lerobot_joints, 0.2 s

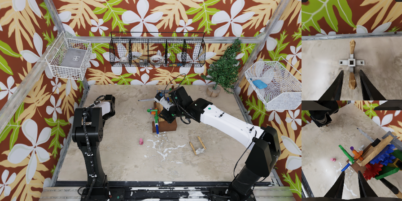R joints 41 98 87 -36 -5 -7, 343 20 212, 43 50 -75, 77 -63 1, 31. L joints 2 119 77 -41 -45 -83, 393 433 46, 7 71 -70, 100 -8 1, 33. Camera -125 85 874, 64 -1 -77, -1 -100 0
{"right_j1.pos": 41.4, "right_j2.pos": 98.5, "right_j3.pos": 86.5, "right_j4.pos": -36.5, "right_j5.pos": -4.7, "right_j6.pos": -7.4, "right_grip.pos": 34, "left_j1.pos": 2.0, "left_j2.pos": 119.4, "left_j3.pos": 77.5, "left_j4.pos": -41.1, "left_j5.pos": -44.8, "left_j6.pos": -82.8, "left_grip.pos": 37}

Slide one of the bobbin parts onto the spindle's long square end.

{"right_j1.pos": 41.4, "right_j2.pos": 98.5, "right_j3.pos": 86.5, "right_j4.pos": -36.5, "right_j5.pos": -4.7, "right_j6.pos": -7.4, "right_grip.pos": 35, "left_j1.pos": 2.0, "left_j2.pos": 119.4, "left_j3.pos": 77.5, "left_j4.pos": -41.0, "left_j5.pos": -44.7, "left_j6.pos": -82.7, "left_grip.pos": 37}
